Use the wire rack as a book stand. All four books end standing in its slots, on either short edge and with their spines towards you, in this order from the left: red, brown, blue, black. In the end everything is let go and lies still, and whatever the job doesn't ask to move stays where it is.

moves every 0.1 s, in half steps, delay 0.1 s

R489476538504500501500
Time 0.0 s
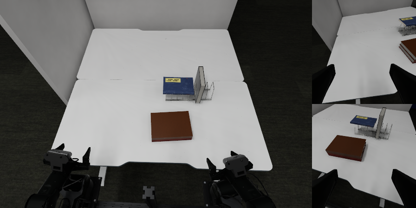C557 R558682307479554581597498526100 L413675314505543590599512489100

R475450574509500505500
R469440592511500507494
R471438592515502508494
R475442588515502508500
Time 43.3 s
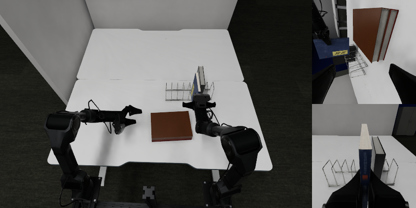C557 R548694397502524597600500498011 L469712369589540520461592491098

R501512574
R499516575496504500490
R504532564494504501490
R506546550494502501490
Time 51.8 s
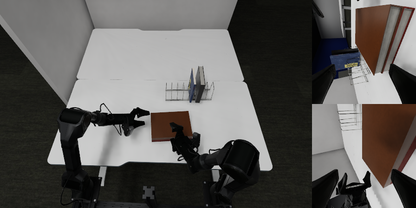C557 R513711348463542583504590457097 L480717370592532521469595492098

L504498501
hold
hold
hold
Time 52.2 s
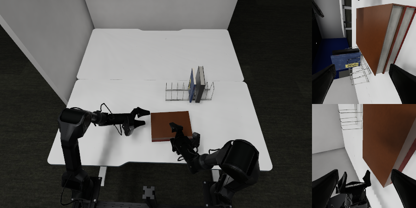C557 R513711348463541583505590457097 L481717370592532521469595492098

hold
L512504501
L526510499
L536514500502500500500
L538516501
L535512504
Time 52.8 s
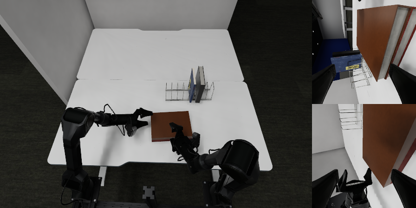C557 R513711348463541583505590457097 L486718370593530520471595493098

L531510506
L523504505
L519498506
L512488503
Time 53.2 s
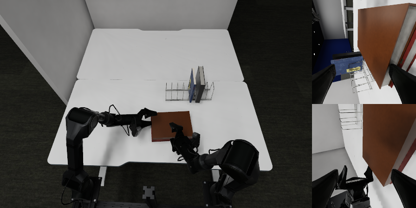C557 R513711348463541583505590457097 L491718370593530521471595494098

L510478499
L510466497
L511456495
L513450492
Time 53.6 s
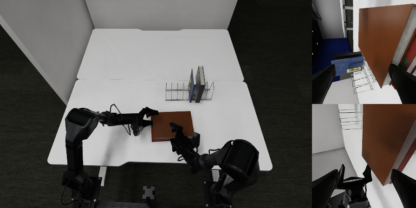C557 R513711348463541583505590457097 L493715370593531521470595493098

L513448490
R500510500 L515448490
R500516498 L515452490
R500516498 L509464493
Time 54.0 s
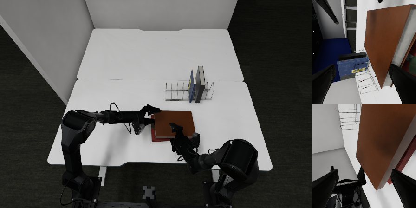C557 R513712348463542583505590457097 L495707369593531521470595492098

R500510500498498500500 L507468495
R500508500 L508470497
R500508500 L508472499
R504510501 L506472499
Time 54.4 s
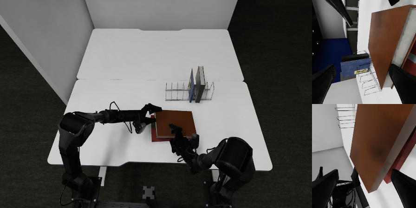C557 R512714347461542582506590456097 L497704368593531521470595492098

R506506503 L504476500
R504504503 L504478500
R504504503 L506476497
R504504503 L506476497
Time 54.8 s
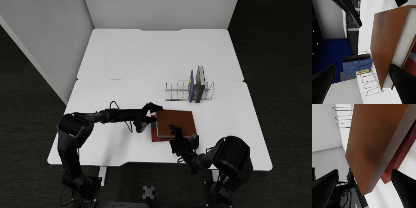C557 R512715347462543582506590456097 L498701368593531521470595492098

R504502501 L502480500
R504500501 L500486502
R504500501 L498490502
R504500501 L498490502
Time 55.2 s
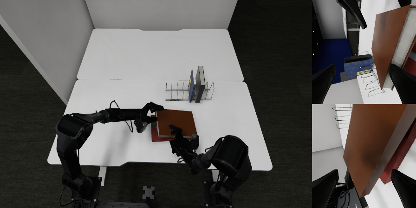C557 R513715347462543582506590456097 L498700367593531521470595492098

L498490502
L498492502
L498494502
hold
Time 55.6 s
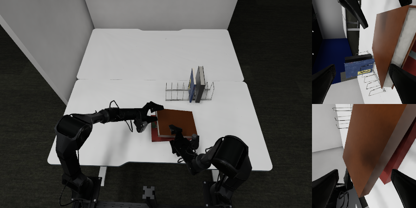C557 R513715347462543582506590456097 L498699368593531521470595493098

hold
L498506500
L498506500
L498504500
L498504500
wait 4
R504484516500498502500
R510468531500498504500
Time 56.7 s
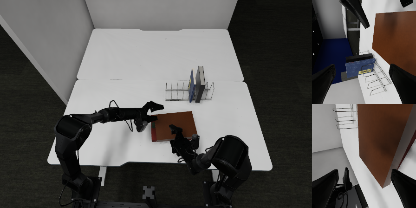C557 R514715348462542582505590456097 L498698368593531521469595493098

R510464551503492506500
R506466566505486505500
R511472573506484503500 L487520496498506502500
R519476572506484501500 L473540493499510504500
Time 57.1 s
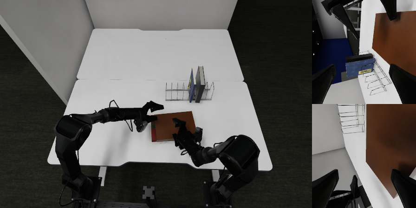C557 R517710358458540582503591458097 L498699368592532521469595494098

R534484566505486495500 L463554491499516506500
R546494561503486494500 L460558485499518508500
R556502549501488490500 L461558481499520508500
R564506545499488488500 L461556481499520508500
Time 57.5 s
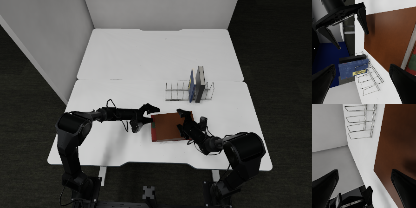C557 R525708369454538580507592461097 L491707368592537514463593495098

R571510536498490484500 L465554480499518506500
R576512529496492482500 L470552482499518504500
R579516520496494482500 L484546486500514502500
R583518516494496483500 L495542491500510500500
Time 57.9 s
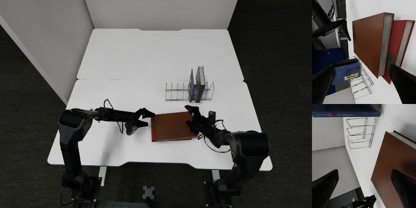C557 R538710374454542578514590460097 L485717365591541507459591496098

R574524511494496483500 L505536495502506498500
R565528508494498485500 L510534497501504496500
R539536503497498488500 L514528498503504496500
R517540504497500492500 L518524500503502494500
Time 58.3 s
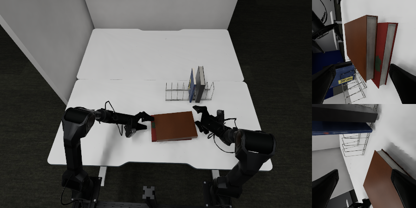C557 R549715374455548576521588456097 L485724365590543505457590496098

R493532505501498494500 L524514501503502494500
R480522504 L526506501
R468510500 L524500499
R461504497 L520498500
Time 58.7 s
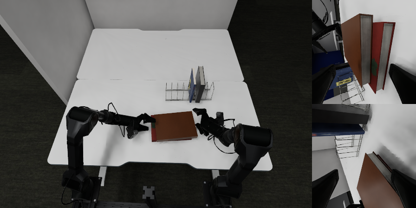C557 R547720374456549575523587456097 L487727365591542505458591497098

R459500495 L514498500
R455498491 L510496501
R452498490 L508496501
R454496489 L508496501
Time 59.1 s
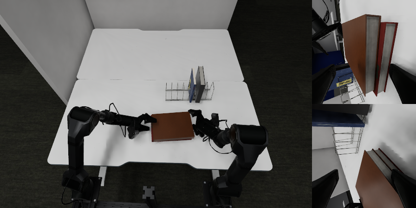C557 R540721372456550575523587456097 L488727365591542505458591497098

R465494492 L508496501
R471492495 L506496499
R499480492 L506496499
R523470487 L504496500
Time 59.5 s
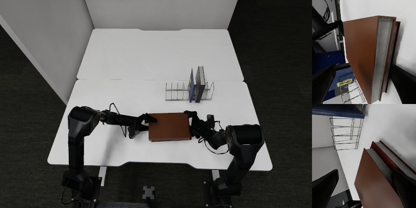C557 R536720371456549575523587456097 L489727365591541505459591498098

R523458473 L502498500
R516454464
R488460467500500504500
R467466480501502508500
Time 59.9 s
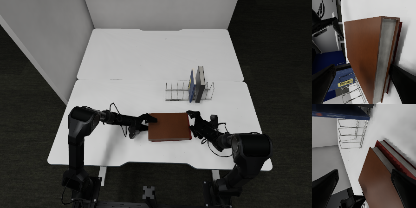C557 R538713366455547576522588458097 L489726365591540504460592498098

R448476490503504512500
R441478495504506514500
R439482495504508514500
R437480494506508515500
